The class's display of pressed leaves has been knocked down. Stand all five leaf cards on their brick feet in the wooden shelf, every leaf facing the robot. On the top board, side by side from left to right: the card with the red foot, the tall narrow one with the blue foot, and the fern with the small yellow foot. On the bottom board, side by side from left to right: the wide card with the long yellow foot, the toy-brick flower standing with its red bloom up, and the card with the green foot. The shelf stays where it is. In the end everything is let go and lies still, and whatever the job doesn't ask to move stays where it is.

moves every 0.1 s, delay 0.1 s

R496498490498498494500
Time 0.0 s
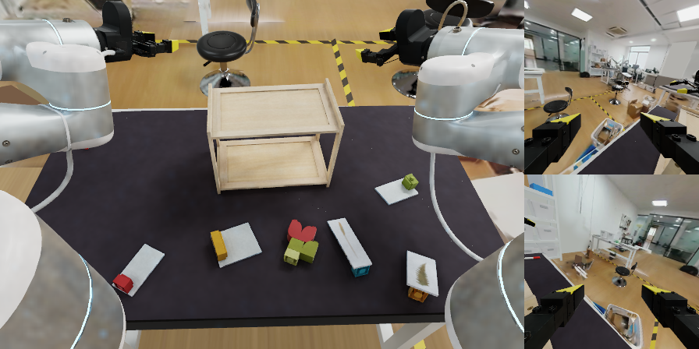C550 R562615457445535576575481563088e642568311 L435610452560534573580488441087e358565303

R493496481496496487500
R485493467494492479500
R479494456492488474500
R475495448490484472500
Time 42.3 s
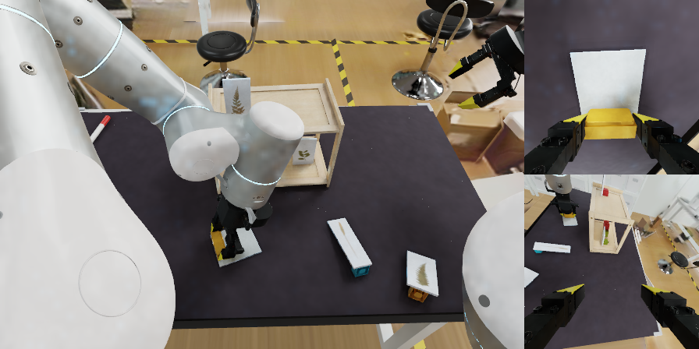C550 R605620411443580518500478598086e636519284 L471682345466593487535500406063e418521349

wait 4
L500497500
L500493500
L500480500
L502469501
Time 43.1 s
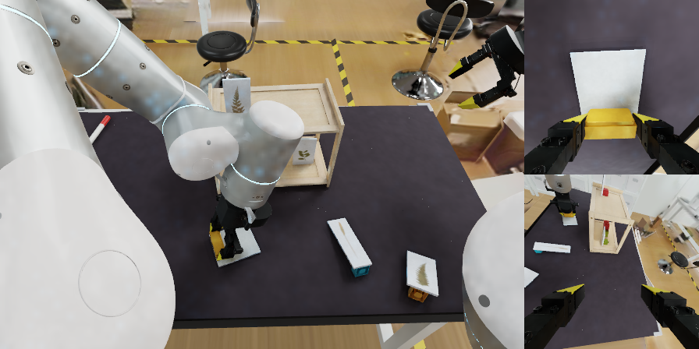C550 R605620411443580518500478598086e636519284 L470679344465593487535499406063e414518345

L497454506496504492490e455476459
L490443509491508485490e436474439
L474447516487508478490
L467455518485512473490
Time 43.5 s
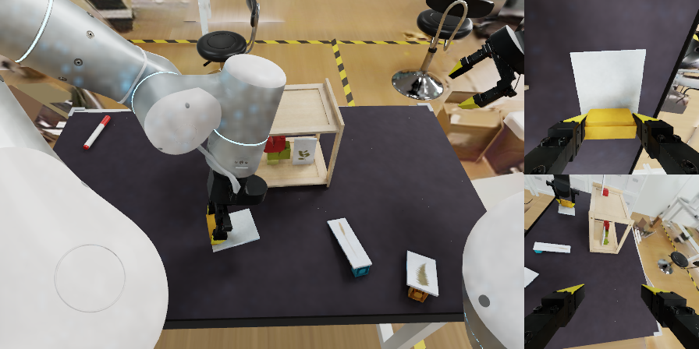C550 R605620411443580518500478598086e636519284 L469659347483596477515479403063e395514328

L461466520485510471490
L462472522486511468490
L462484524488511466490
L462494527490509466490
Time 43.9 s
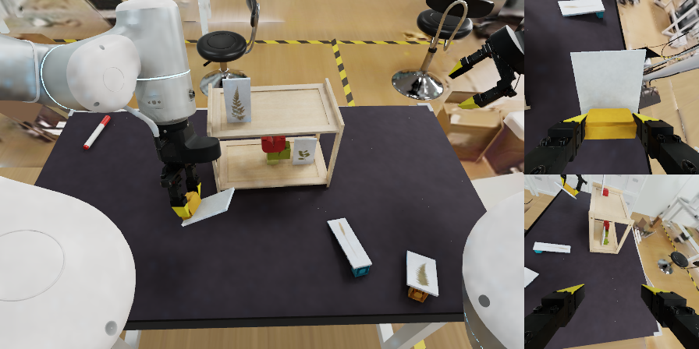C550 R605620411443580518500478598086e636519284 L456647352519587455475460412063e370525306

L462509526491509465490
L462520527493508464490
L461534526494506465490e488566513
L462543525495505465490e497569523
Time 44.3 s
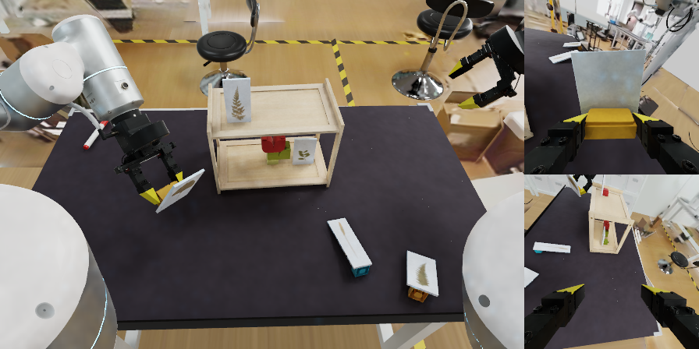C550 R605620411443580518500478598086e636519284 L443651360552561440439476424063e360551303

L465552522496503470490
L469557521497501474490
L479547515498500485490
L486538512498498496490
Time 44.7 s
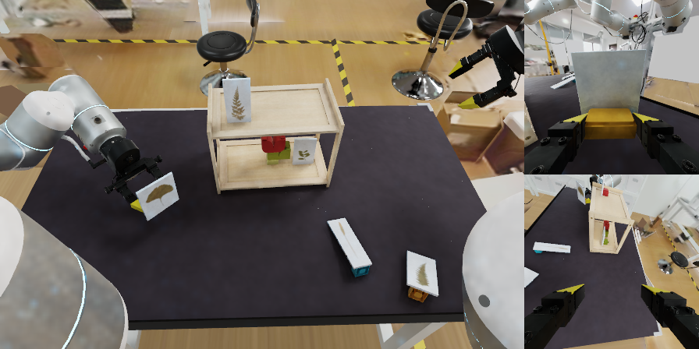C550 R605620411443580518500478598086e636519284 L434670365567534434430500428063e361575311

L493518507
L497507503
hold
hold
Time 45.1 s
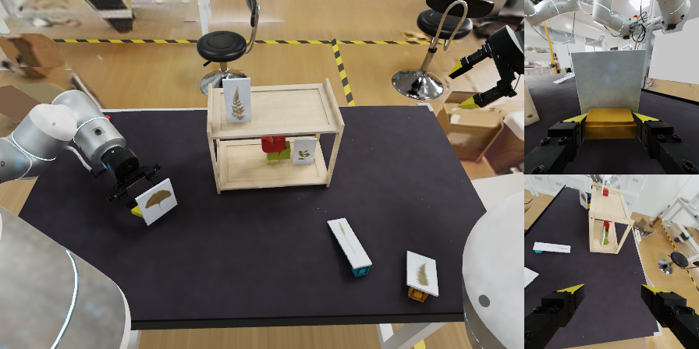C550 R605620411443580518500478598086e636519284 L432675367568533435431500428063e363582314

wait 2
L501503500
L501507500
L501512500
L501516500
L500514501
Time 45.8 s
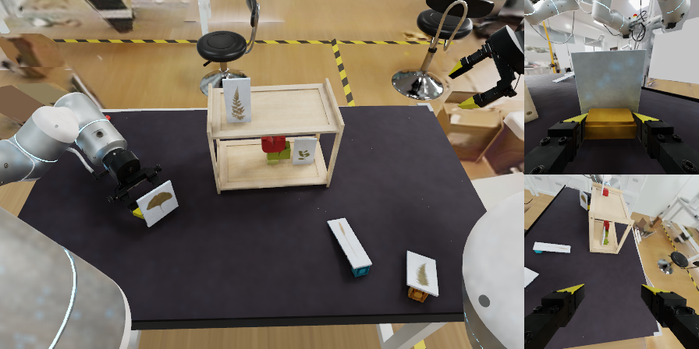C550 R605620411443580518500478598086e636519284 L432678367568533434431500428063e364584315

L500512501
L499508501
L500505500
L500503500501500500523
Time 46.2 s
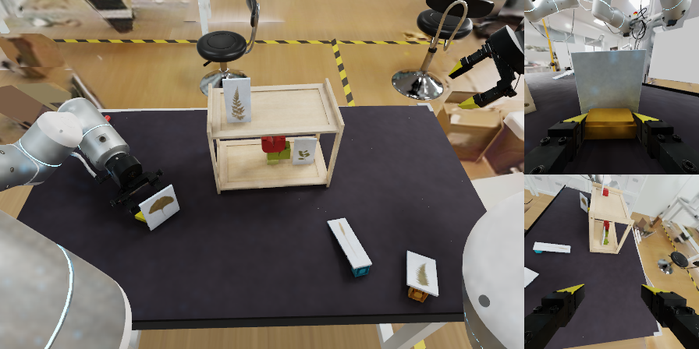C550 R605620411443580518500478598086e636519284 L432681367568533435431500428063e365586315

L500503500501500500524
L500501500500500500519
hold
hold
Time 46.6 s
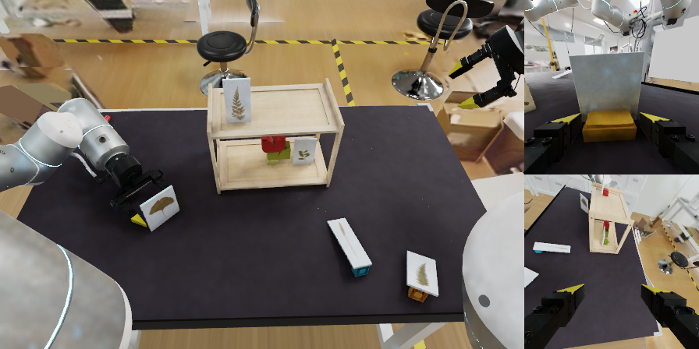C550 R605620411443580518500478598086e636519284 L432682367568534435431500428085e365586316

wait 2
L498499502
L495497505
L488493512
L482490519
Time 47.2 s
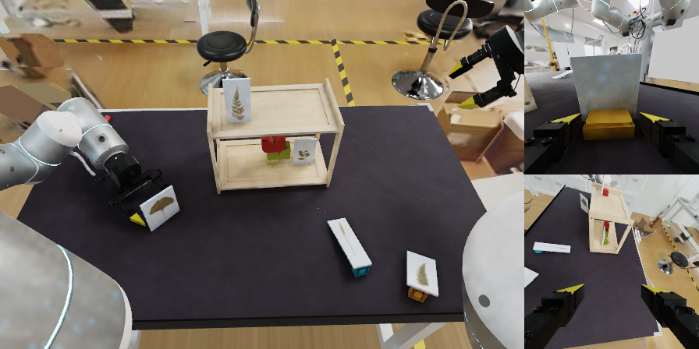C550 R605620411443580518500478598086e636519284 L430681368568533434430500429085e365584316

L475489520502494506500
L471487518504488512500
L477487499505481515460
L487489484506477516460
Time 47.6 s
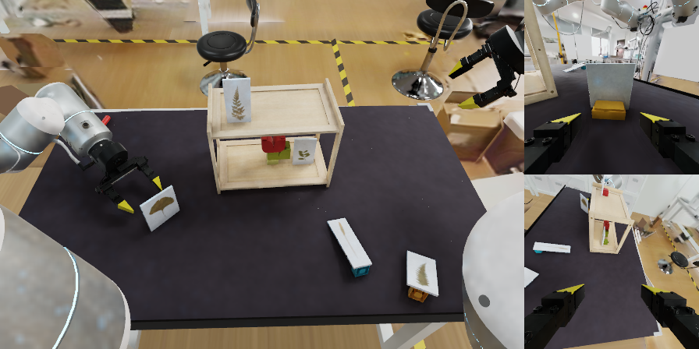C550 R605620411443580518500478598086e636519284 L420678377571548448445493417071e361577308

L496488469506476512465
L502486468506475509484
L504487467505474506494
L504488468505473504500
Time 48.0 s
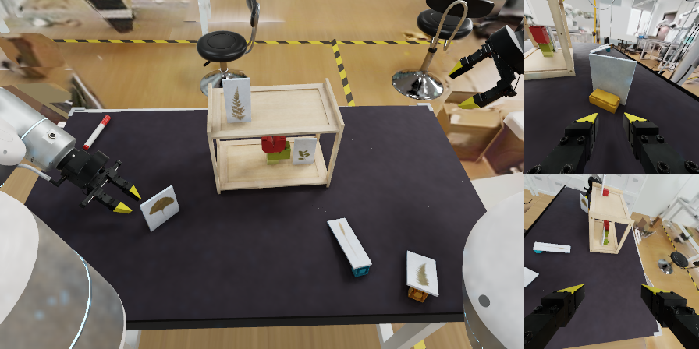C550 R605620411443580518500478598086e636519284 L416676368574565482482493402037e353567276

L503490469505472501500
L504491468505471498500e511499414
L505492469505471495500e518507415
L508493468504472492500
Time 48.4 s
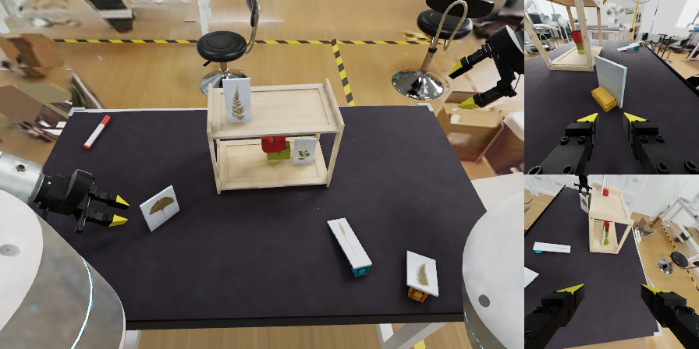C550 R605620411443580518500478598086e636519284 L414673360572566520525502403036e356567242

L507494473505471489500
L507495475506472487500
L510497481506475485500e536527442
L511497487506477483500e534525455
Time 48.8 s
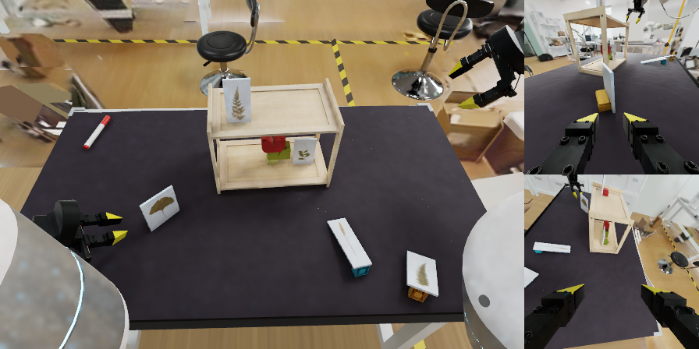C550 R605620411443580518500478598086e636519284 L415672352567551553561503421036e367577216

L517500496504485488500
L519502503502492492500
L511499505501497496500e499508503
L501498503e496498504
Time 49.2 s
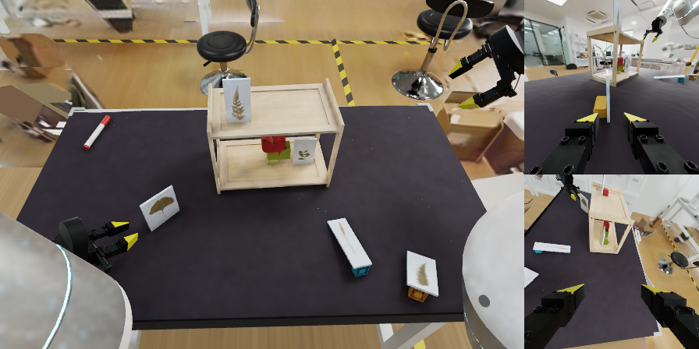C550 R605620411443580518500478598086e636519284 L420673351564541565572497431036e374585208

L501498501
L502499500
hold
hold
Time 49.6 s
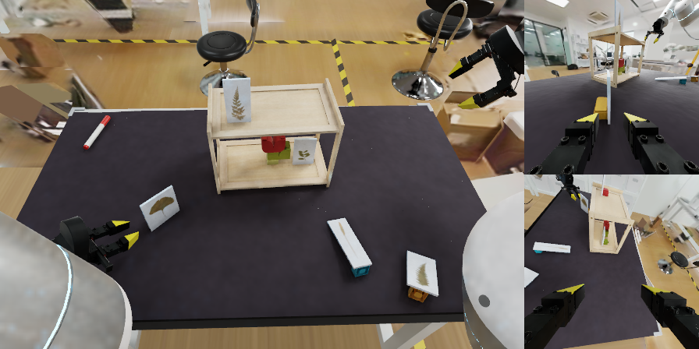C550 R605620411443580518500478598086e636519284 L421672351564541565572497430036e373586209

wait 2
L503501505
L507503510500498500500
L516504515
L521503518e486514525
L519502517e484509526
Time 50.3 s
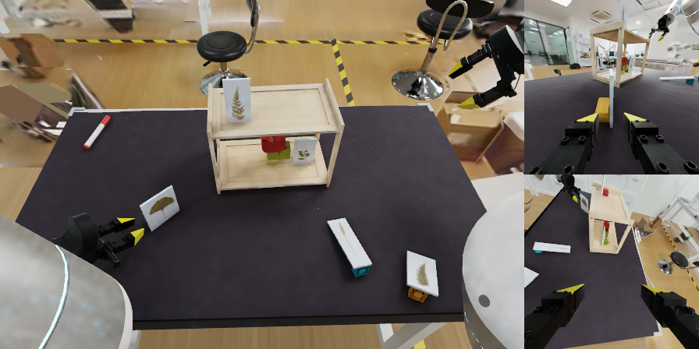C550 R605620411443580518500478598086e636519284 L424674357562541567574498433036e371589213

L519501513
L512501507
L507501504
L503500502500500499464
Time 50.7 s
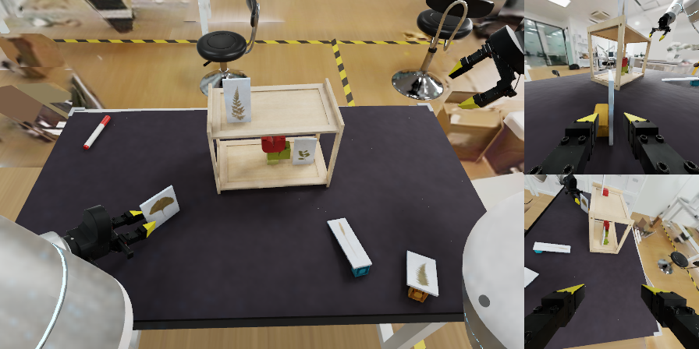C550 R605620411443580518500478598086e636519284 L428675360563541566573497432036e368592219

L502500501500500499464e497498504
L501500500500500500480e497497504
L502499500
hold
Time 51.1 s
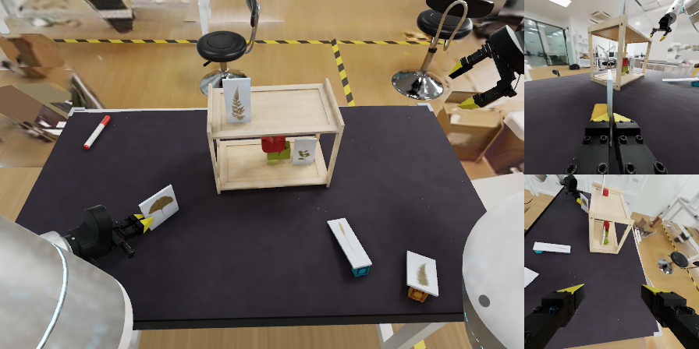C550 R605620411443580518500478598086e636519284 L429675360563541566573497432005e367592220

hold
hold
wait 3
L500496500
L500492500
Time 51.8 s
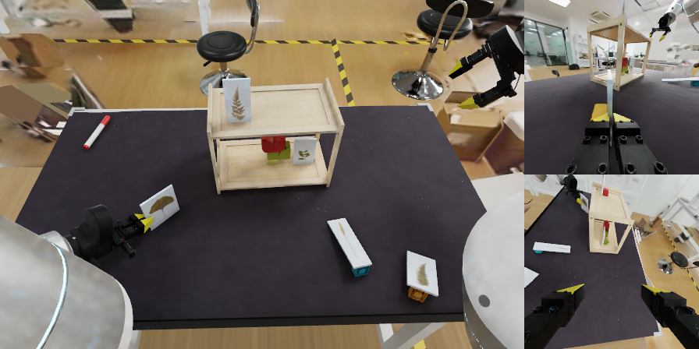C550 R605620411443580518500478598086e636519284 L429674360563541566573497432005e367590220

L500480502
L500470503500502500496
L501478522502513501496e476471537
L502492540503522502496
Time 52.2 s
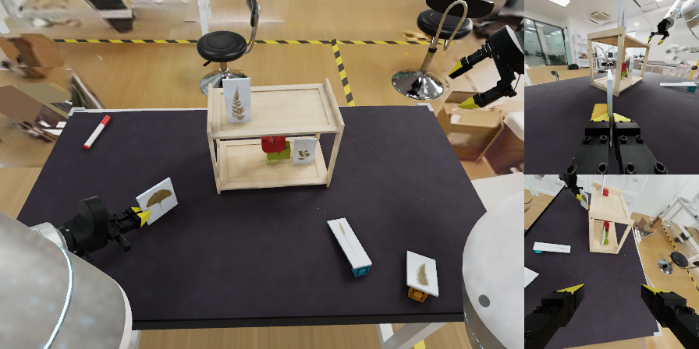C550 R605620411443580518500478598086e636519284 L430666362569539561568495427005e363584228

L498499554503526504496
L494501558502526504496
L492499561501525504496
L492496563500524504496
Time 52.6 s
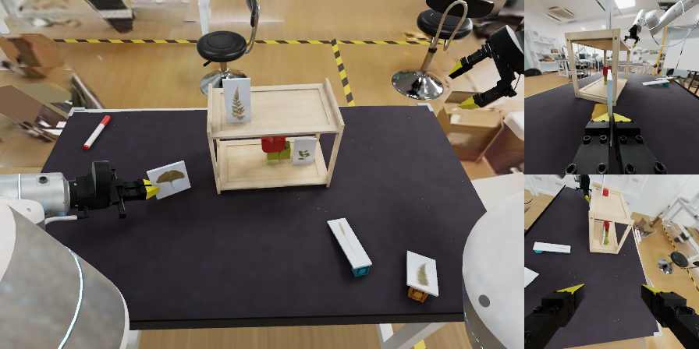C550 R605620411443580518500478598086e636519284 L432665382587539531535498406005e353576259

L500494561500522503496
L507494558500519503496
L516501539500511502496
L520508522501504502496
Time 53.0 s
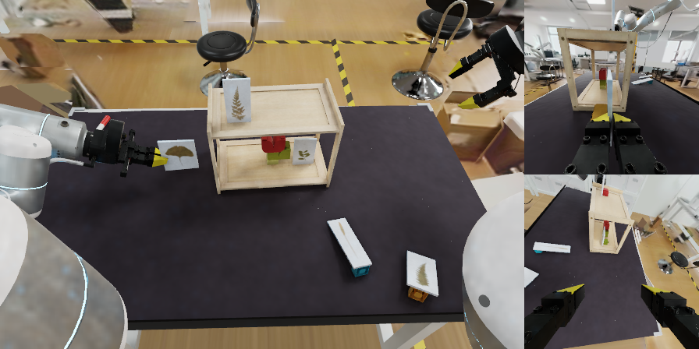C550 R605620411443580518500478598086e636519284 L436662402591541507509498400005e353572288

L513508505
L505504499
hold
hold
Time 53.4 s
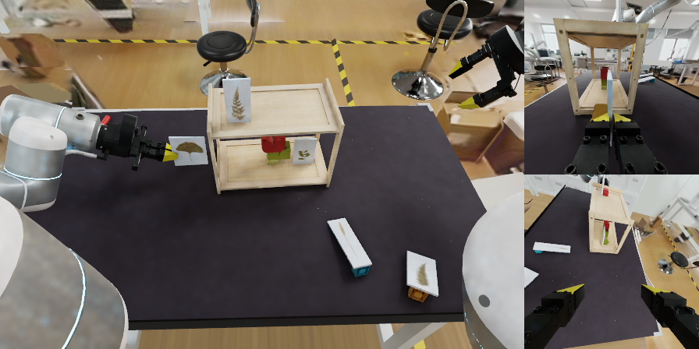C550 R605620411443580518500478598086e636519284 L440664403591541506508498400005e355574294

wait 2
L507500501
L515500501
L532500501
L544500501
L553499500
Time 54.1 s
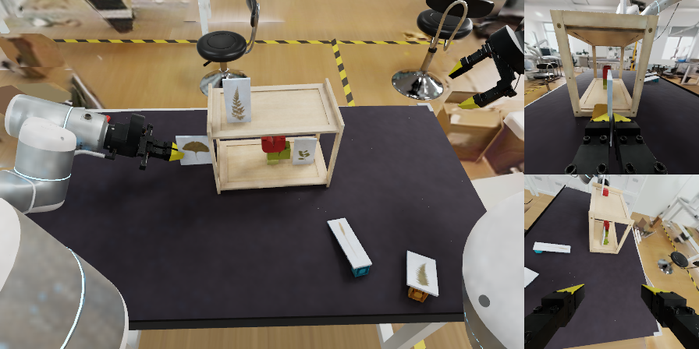C550 R605620411443580518500478598086e636519284 L448665405590542508510498400005e356576297

L555499501
L555499501
L554499500
L544502499
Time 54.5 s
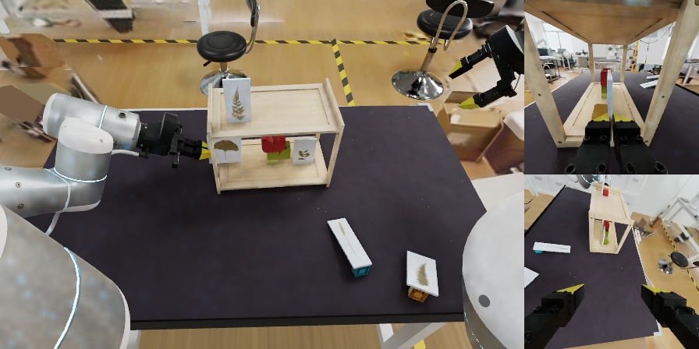C550 R605620411443580518500478598086e636519284 L468665406591542508510498400005e359582304

L534505498
L517509499
L506510498
L500508500
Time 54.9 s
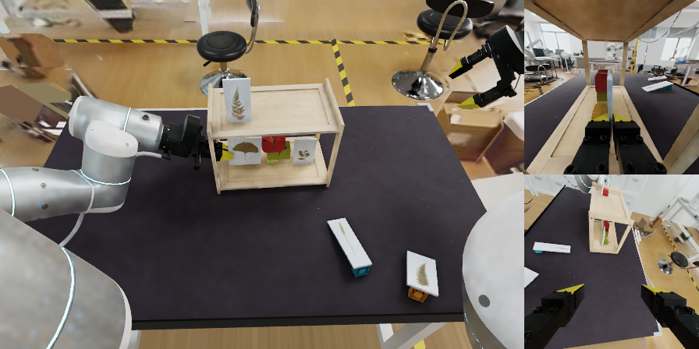C550 R605620411443580518500478598086e636519284 L477668406591541506508498400005e361585308

L500506500
L501503501500500500523
L501502501500500500523
L501500501500500500516
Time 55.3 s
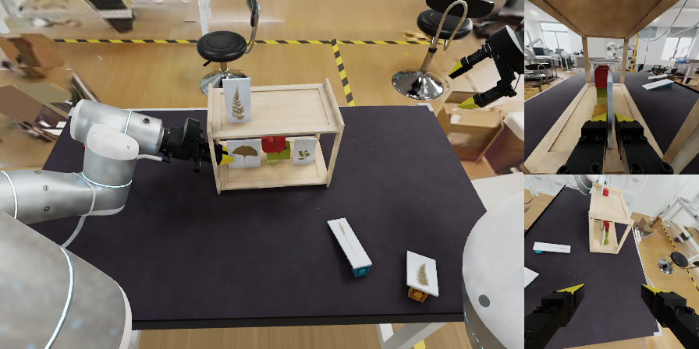C550 R605620411443580518500478598086e636519284 L476669406591541507508498400025e361586308

hold
hold
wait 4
R498504491495505499500 L496499500
R496508482490510499500 L493498499
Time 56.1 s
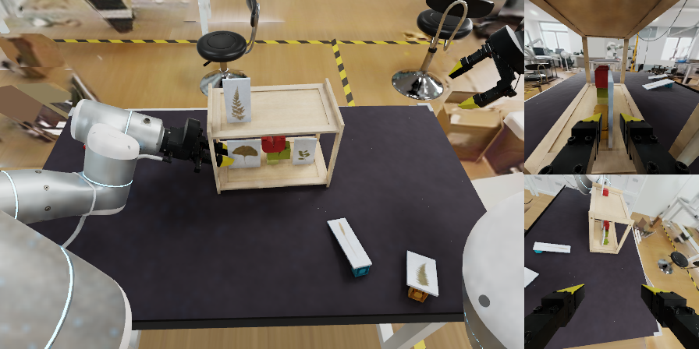C550 R605620411444581518504481598086e635516284 L477669406591541506508497400027e361586308

R491517464482517498500 L483497499
R488525452476523497500 L474496499
R484530441473526496500 L455493499
R483533438472529495500 L441491498
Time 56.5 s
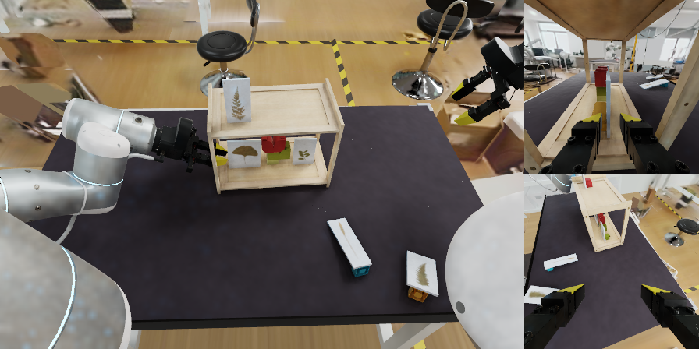C550 R602627396453587510538510592086e626505284 L469667404591540504506497400027e359581304

R481535435473529493500 L430482502501497505500
R480535435474529492500 L429474504502497508500
R480535434474530491500 L435461505503497512540
R481536434475531490500 L440456505503497514540
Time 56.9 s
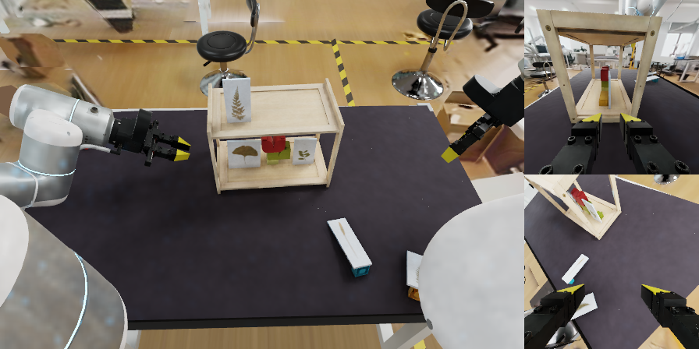C550 R597639373465594497578531555086e610491289 L441658404586550508510499401042e356565295

R481536434477531489500e463484529 L445451505504498515540
R480537433478531488500e468491532 L446451505504498515527
R481537435480530487500 L446451504504498515514
R482538435480530486500 L445451504504497516500
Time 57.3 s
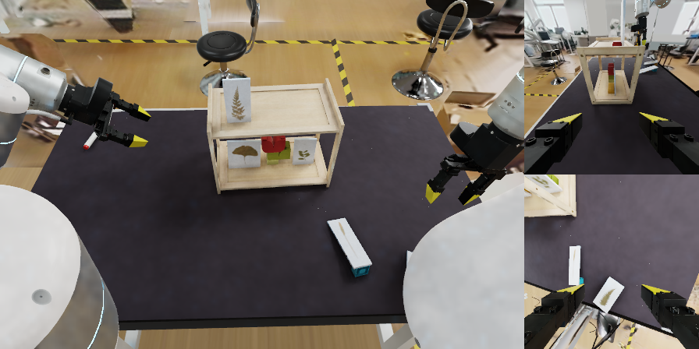C550 R591653351478596484597523501086e596486303 L419640406574566513512506401086e357542287

R482539438482527487500 L447453504504497515500
R483540443485523488500e493523550 L450455504504498514500
R487532459490514493500e508525535 L461465504503498512500
R493524475494506497500 L469472504502498509500
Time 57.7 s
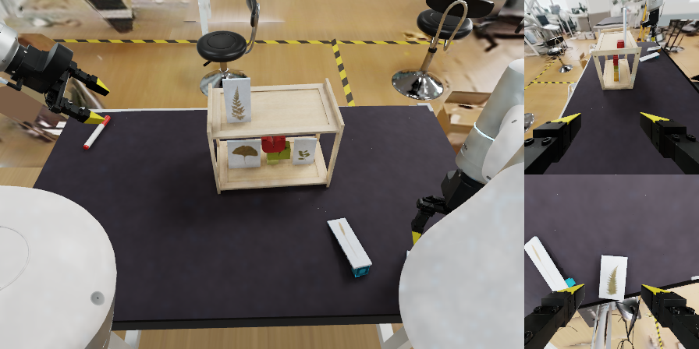C550 R585667331486595471594504465086e589491319 L400623408559579519514513402086e362526281

R500513489497503498500 L485486501501499504500
R499505494e504505504 L494495500
R501501498 L498500499
R503500500
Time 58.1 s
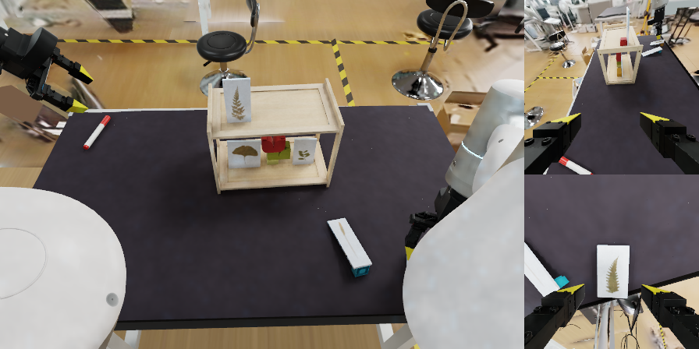C550 R584670329486594469593501463086e591495324 L397620408556581519514514402086e364521279

R503500500
hold
hold
hold
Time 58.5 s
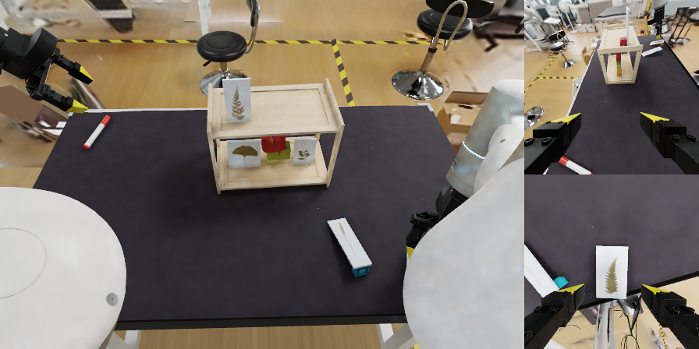C550 R585670329487594469593501463086e592495325 L397620408556581520514514402086e364521279

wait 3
R499506499
R499512499
R499521497
R500526496
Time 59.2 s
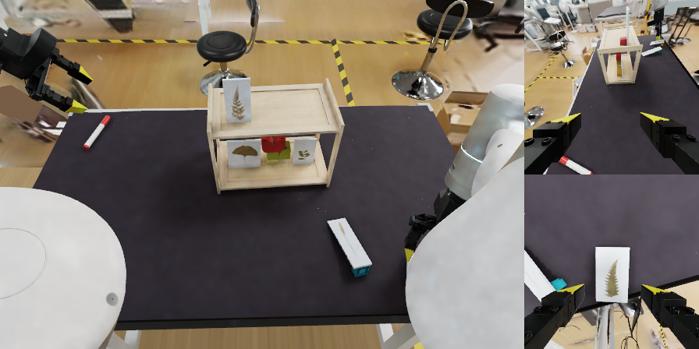C550 R585675329487595470593502463086e595499328 L397620408556581520514514402086e364521279

R499523495
R500518496e513521512
R501511498e509513506
R503506500
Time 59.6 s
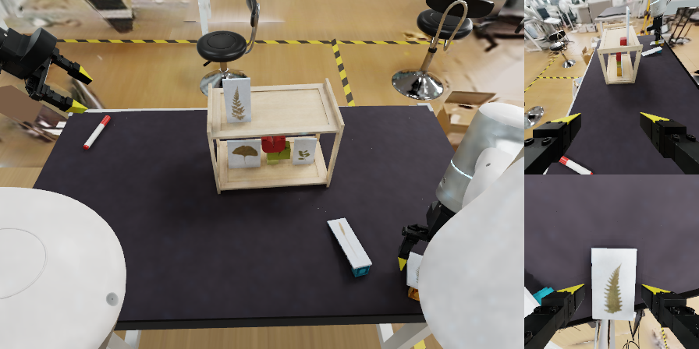C550 R584682328486594469593502463086e599507333 L397620408556581520514514402086e364521279

R503503500500500499460
R500501500500500500460
R500501500500500500460
R500500500500500500460
